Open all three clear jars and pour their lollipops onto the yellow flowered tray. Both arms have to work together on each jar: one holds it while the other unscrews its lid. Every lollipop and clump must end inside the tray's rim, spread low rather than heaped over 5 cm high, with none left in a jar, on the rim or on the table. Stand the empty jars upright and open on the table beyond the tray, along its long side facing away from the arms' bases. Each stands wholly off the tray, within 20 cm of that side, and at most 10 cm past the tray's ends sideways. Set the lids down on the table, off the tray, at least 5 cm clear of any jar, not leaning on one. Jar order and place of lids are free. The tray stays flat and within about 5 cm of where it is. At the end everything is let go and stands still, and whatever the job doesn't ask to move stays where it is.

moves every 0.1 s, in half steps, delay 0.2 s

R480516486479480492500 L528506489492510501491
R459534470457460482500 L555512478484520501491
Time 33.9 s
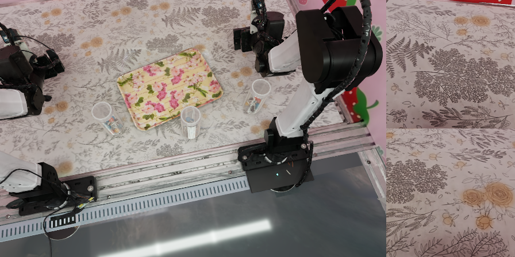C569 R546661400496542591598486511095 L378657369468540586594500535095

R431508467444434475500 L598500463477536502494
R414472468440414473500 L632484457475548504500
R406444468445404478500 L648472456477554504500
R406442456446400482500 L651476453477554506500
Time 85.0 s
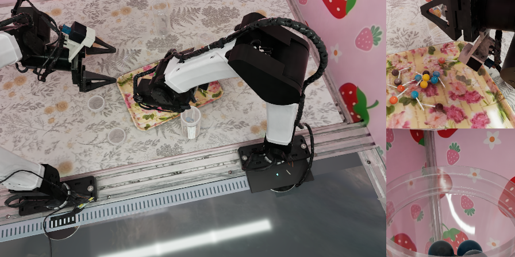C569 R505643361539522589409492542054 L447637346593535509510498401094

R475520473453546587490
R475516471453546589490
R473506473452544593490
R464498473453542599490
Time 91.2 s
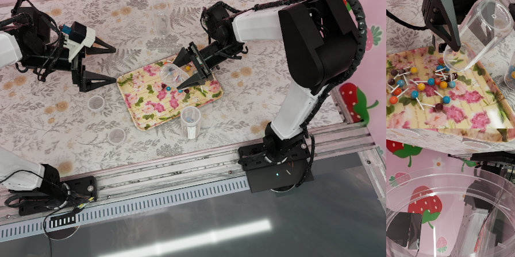C569 R483646342414531460547519414055 L447637346593535509510498401094

R506484479481496505490
R501484484485498505490
R499488492487498504490
R497490493489498504490
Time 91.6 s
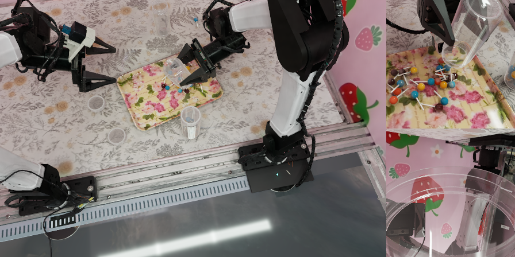C569 R485645343414525455549513414055 L447637346593535509510498401094

R499494494489500502490
R499498494492500501490
R501500496494500499490
R501502496
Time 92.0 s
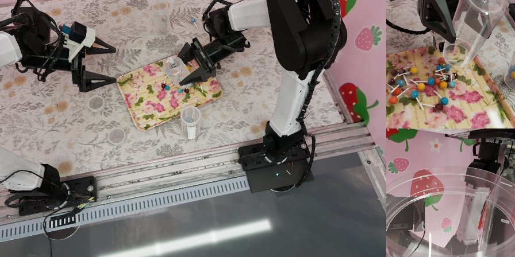C569 R484643342414521454549512413055 L447637346593535509510498401094

R500504498
hold
hold
hold
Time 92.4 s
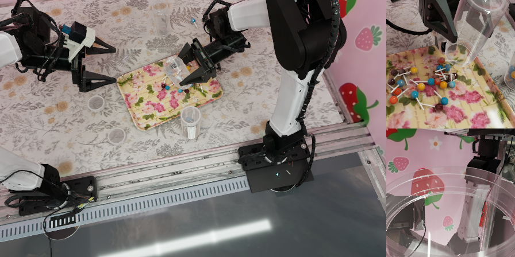C569 R485643342414521454549510413055 L447637346593535509510498401094

R492498511522494500490
R484494519545488500490
R463490546580480505490
R448488562608474508490
R433498575624470511490
R427510586630472514490
R424520594632474514490
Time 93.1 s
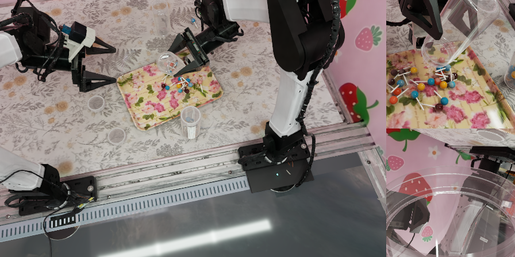C569 R479640348416532455555539426055 L447637346593535509510498401094

R421526599632474512490
R418520605634476513490
R415510610638478515490
R412502614639480518490
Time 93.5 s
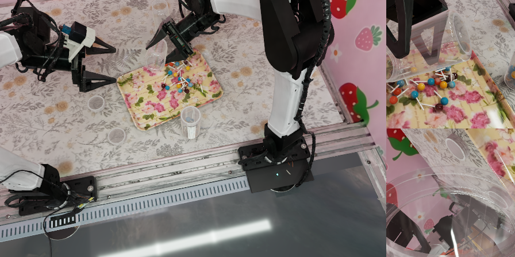C569 R468643358420549466559574467055 L447637346593535509510498401094

R409494619641482520490
R406486623643486520490
R403476627645488521490
R401466626647494521490
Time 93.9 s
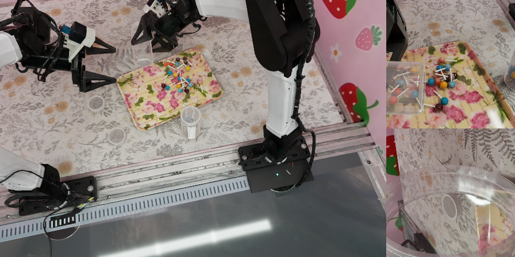C569 R457647369419557486554581521055 L447637346593535509510498401094

R399456628648496523490
R401448626648502525490
R401442626647508527490
R405444617637510527490
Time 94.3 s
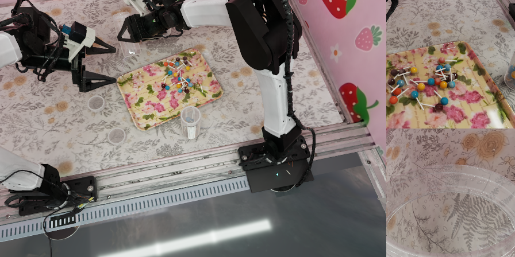C569 R444651382416553511545558568055 L447637346593535509510498401094

R407442607629512530490
R428470580598512528490
R450496560571510525490
R472514540545510521490
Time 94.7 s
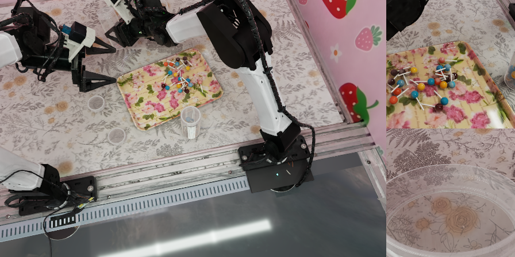C569 R431657395412536532540518590055 L447637346593535509510498401094

R484520532532510516490
R489514524522510512490
R497528518513510506490
R499528514508510501490
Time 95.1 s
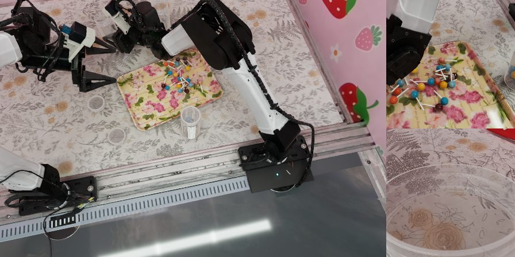C569 R427664398410525537539504592055 L447637346593535509510498401094

R502528511504510499490
R504528511501510496490
R504528509501510496490
R504528509501510496490
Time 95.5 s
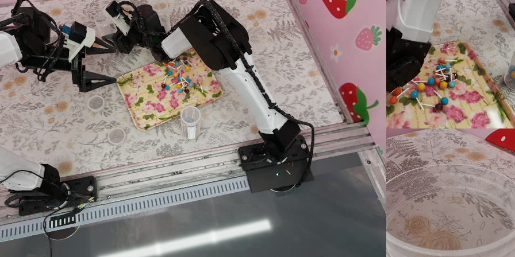C569 R426664399410520538539501592055 L447637346593535509510498401094

R504528509501510496490
R504528509501510496490
R505526507499510496490
R507526505497508493490
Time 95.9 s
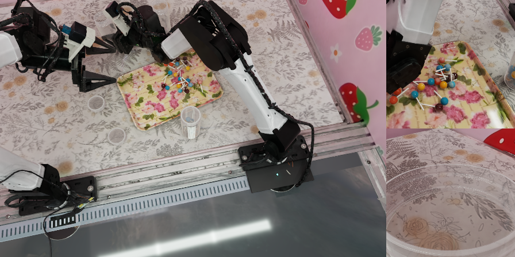C569 R426664400410519539540500592055 L447637346593535509510498401094

R507526505495506493490
R508526503495504493490
R508524503495504495490
R508522503495504495490
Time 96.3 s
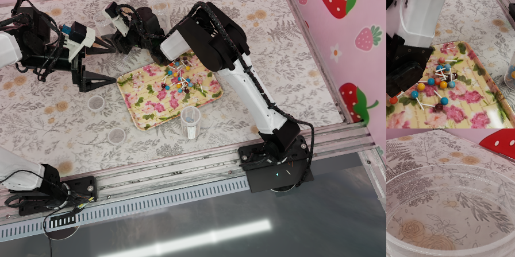C569 R425664400411518541542499591054 L447637346593535509510498401094

R508522503495502495540
R508522503495502495540
R506512501496502497529
R500480502
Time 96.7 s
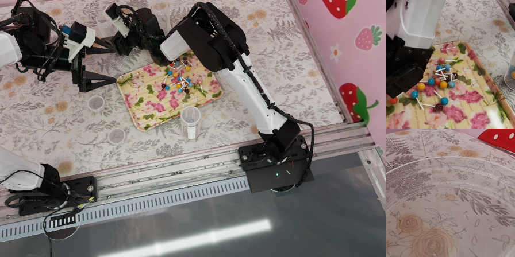C569 R426668400412522542543500590079 L447637346593535509510498401094

R500482500
R500482500
R500482498
R498484498
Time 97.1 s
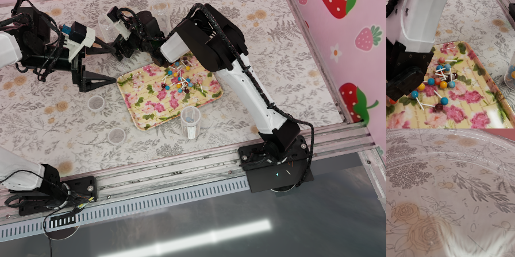C569 R426670400412523542544500590095 L447637346593535509510498401094

R498484498
R498484498
R505474495
R509464494500498500500
R518440489
R521414488
R532386483505496507500
R539360487510498510500
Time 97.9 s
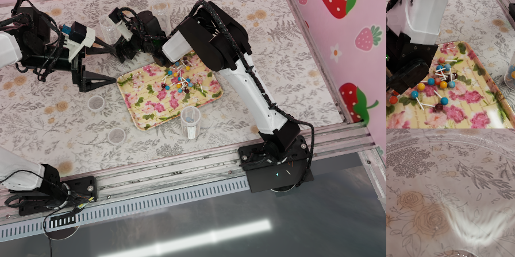C569 R429671397414529541544502590095 L447637346593535509510498401094

R557360488505500505500
R569376488498502498500
R595410493482510478500
R614442499468516462500
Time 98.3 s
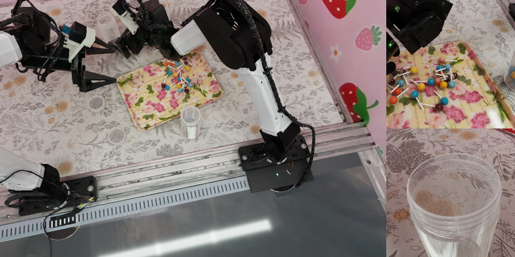C569 R438658393415533541545504589095 L447637346593535509510498401094

R633462508455524445500
R645472517449530436500
R647468527449532434460
R653470528450532432460
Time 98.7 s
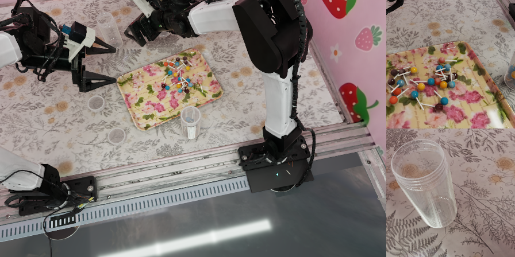C569 R456649393427556540554510584095 L447637346593535509510498401094

R653480530449530434462
R650502536447530433483
R630538555456528443491
R613554572468524453500
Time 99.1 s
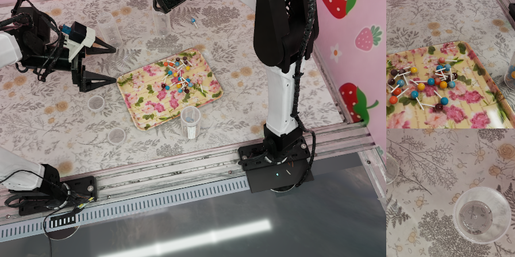C569 R477638403455581536571508570044 L447637346593535509510498401094

R602574566476518465500
R595584556483512472500
R579578537485508481500
R557564533492506488500
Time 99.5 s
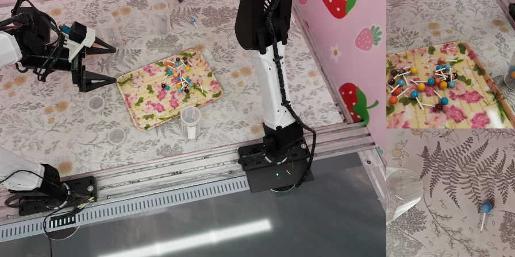C569 R494647414479594526581502558039 L447637346593535509510498401094

R525532529
R505510525506498501500
R496502522508496501500
R494502521508496501500
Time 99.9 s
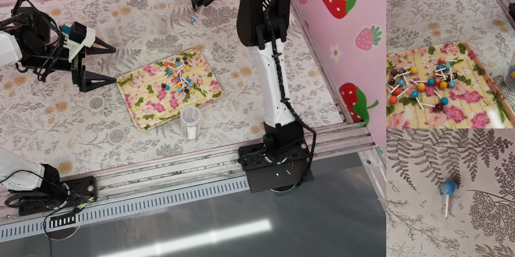C569 R504656416487598518584501554039 L447637346593535509510498401094

R494502521508498503500
R494502521508498503500
R494502519506498503500
R495504515
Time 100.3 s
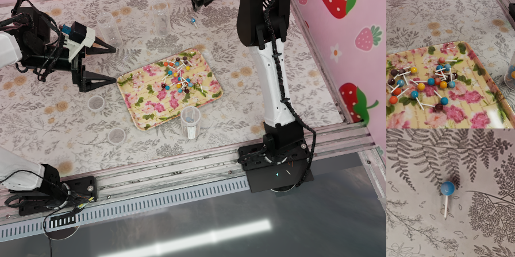C569 R504656417487597519584500555039 L447637346593535509510498401094

R498502512
R499496508
R499492506
R499492504
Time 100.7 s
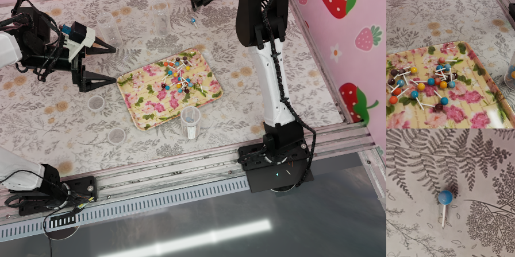C569 R504658418487597520583500556039 L447637346593535509510498401094

hold
hold
hold
hold
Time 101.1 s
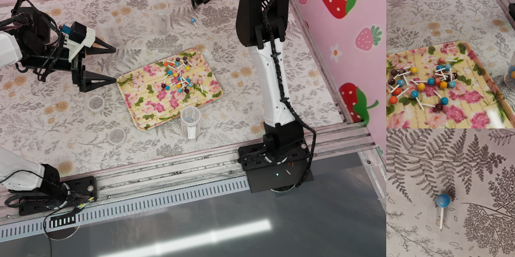C569 R504657419486597521583500556039 L447637346593535509510498401094

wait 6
R488524512504502501500
R477544526508502503500
R471570527506502501500
R470584521
R473580515
R472560509
R474542507
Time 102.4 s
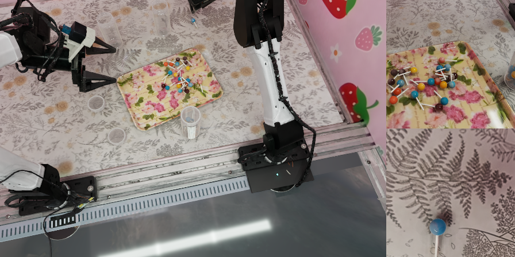C569 R502666423486596522584499555039 L447637346593535509510498401094

R477534502502500500500
R482534501
R486536497
R487532494
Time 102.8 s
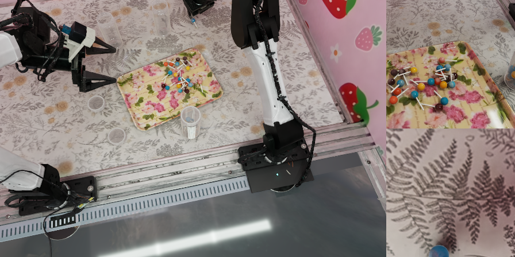C569 R500672425486596523584499555039 L447637346593535509510498401094

R487528492498500500500
R487526492496500499500
R487528492
R487526492
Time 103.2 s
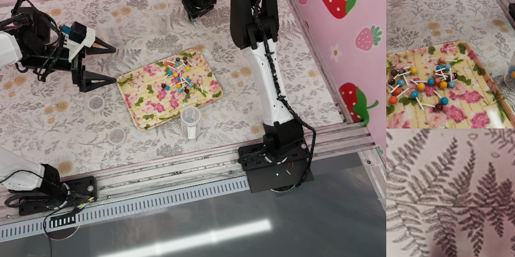C569 R500675425486596522584499555039 L447637346593535509510498401094

R487516494
R487510494
R487510495
R487510494
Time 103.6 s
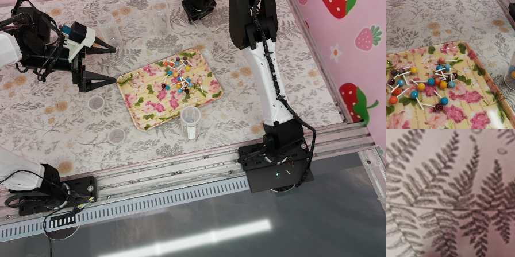C569 R500678424486597521584500555039 L447637346593535509510498401094

R487510494
R487510494
R487510494
R487510492
R489510492
R492510490
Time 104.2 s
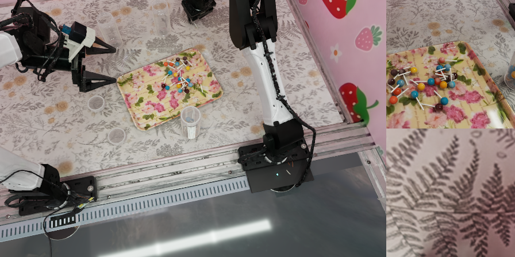C569 R500678425486597522584500555039 L447637346593535509510498401094

R494510491
R494510491
R494510491496500497487
R494510491496500497487
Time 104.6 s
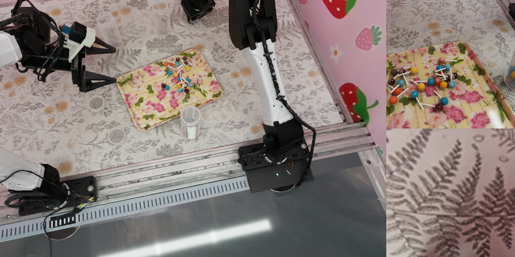C569 R499678425486596522584500555039 L447637346593535509510498401094

R498510491496500497493
R503510494
R503510494
R503510494
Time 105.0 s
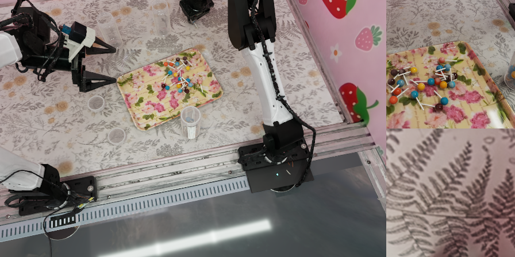C569 R498678424486596522584500555027 L447637346593535509510498401094

R503510494496500497492
R503508494498500498492
R504508499498500498495
R508508499
R509508498
R508508499
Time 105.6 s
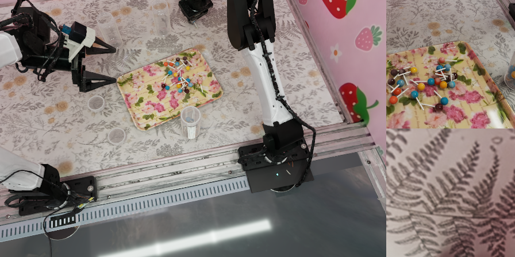C569 R497678424486596522583500555019 L447637346593535509510498401094

R508508499498500498493
R508508499498500498493
R510508500
R512508502
R512508500
R514508501
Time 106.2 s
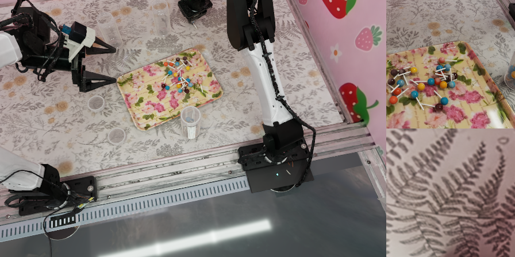C569 R497678423485597522583500556014 L447637346593535509510498401094

R512508502498502498487
R514510501498502498487
R514508501498502498488
R514510501498502498488
R512508500498502498488
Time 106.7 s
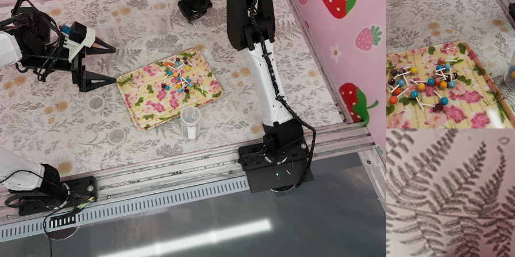C569 R497678423485596522583500556013 L447637346593535509510498401094

R511510498
R513510496
R516494493496502497490
R519478487495502495490
R518450479498502498490
R520422471502502498490
R521412441506504501490
R515402417511504504490
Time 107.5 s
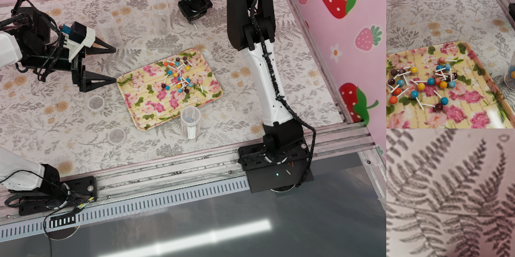C569 R497678422486597521583500555013 L447637346593535509510498401094

R505400395517504507490
R489398392524504513490
R486408390524504513490
R491422386520504512490
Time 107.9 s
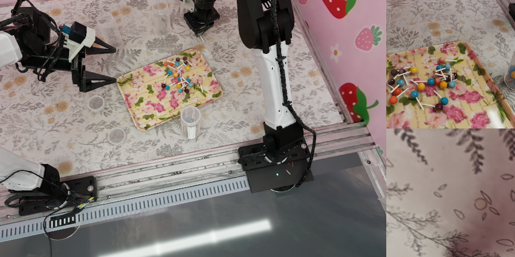C569 R503674402491599514584500554013 L447637346593535509510498401094

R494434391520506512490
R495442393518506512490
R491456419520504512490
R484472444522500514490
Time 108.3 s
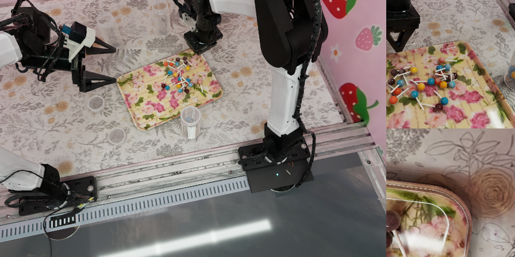C569 R504669378491598515584500555013 L447637346593535509510498401094

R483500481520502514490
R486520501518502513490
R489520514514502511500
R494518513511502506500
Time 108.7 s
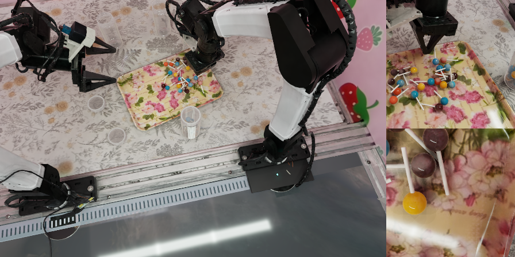C569 R504672365490598516583499556000 L447637346593535509510498401094

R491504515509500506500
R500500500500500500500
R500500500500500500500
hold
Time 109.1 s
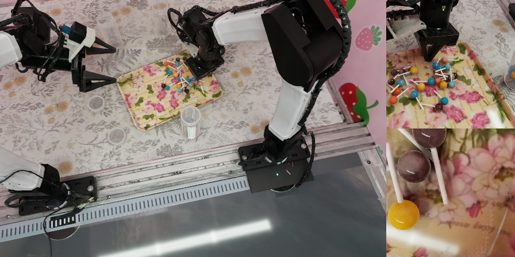C569 R504677365489598519583499555000 L447637346593535509510498401094

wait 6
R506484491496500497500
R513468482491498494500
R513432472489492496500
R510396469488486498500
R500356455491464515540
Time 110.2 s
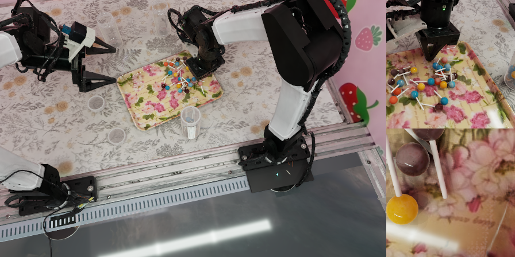C569 R505677363491598515583499555000 L447637346593535509510498401094

R496328436493442527540
R498324410495424540540
R499332394496414546540
R505354385501406551539
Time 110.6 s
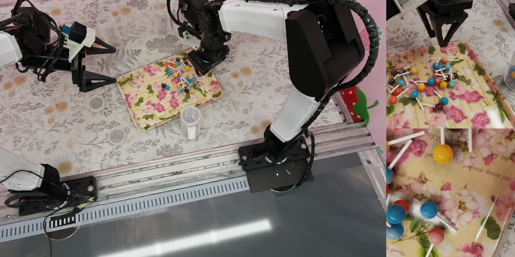C569 R505660357486599509573505568043 L447637346593535509510498401094

R503368383508402558520
R499392382519400564500
R500414380528402570500
R505458375532406571500
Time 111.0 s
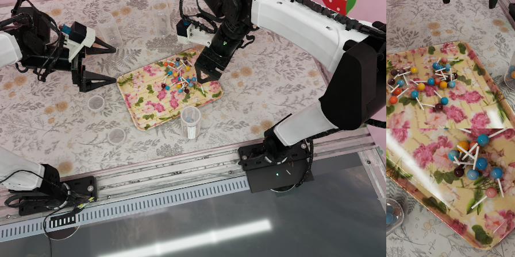C569 R506641343463593498537517591085 L447637346593535509510498401094

R506484377536412572500
R508504400530436558500
R506510424524456547500
R497494459518474534500
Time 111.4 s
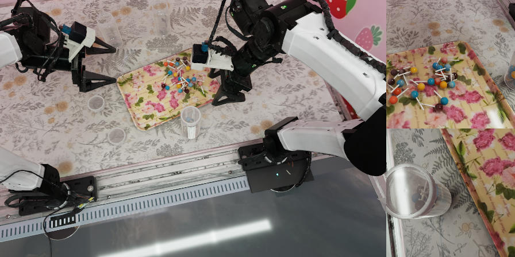C569 R510640325442581487493512599085 L447637346593535509510498401094

R491482482514484525500
R487472495512490521500
R488472498511494518500
R491474496509496518500
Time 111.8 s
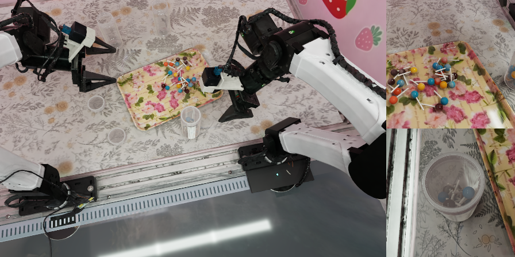C569 R511643318436575482480506598085 L447637346593535509510498401094

R492474497507496516500
R494478497506498513500
R494486497502498509500
R496492497
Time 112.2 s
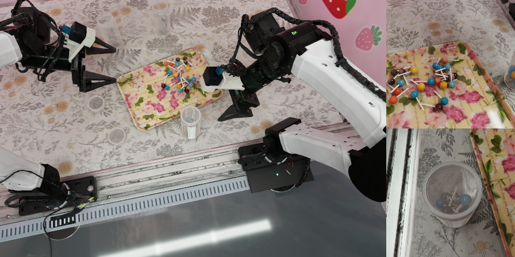C569 R510641318433572484478502598085 L447637346593535509510498401094

R500496498
hold
hold
hold
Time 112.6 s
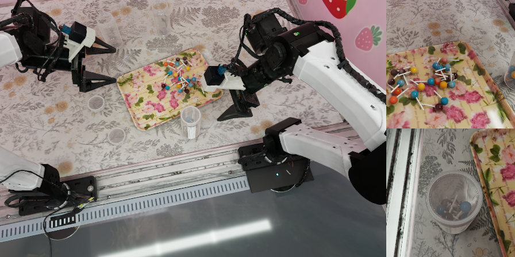C569 R510640318431570483477500597085 L447637346593535509510498401094

hold
R477506512502510500500
R455510524504518501500
R433520520506518501491
R429528519504518501491
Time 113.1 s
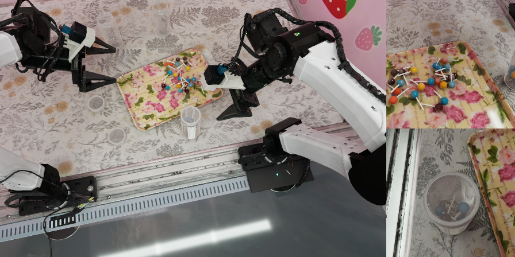C569 R509640318430569485478500598085 L447637346593535509510498401094

R433528520506518501495
R448518527506518503500
R461520521504514501500
R475524514502508498500
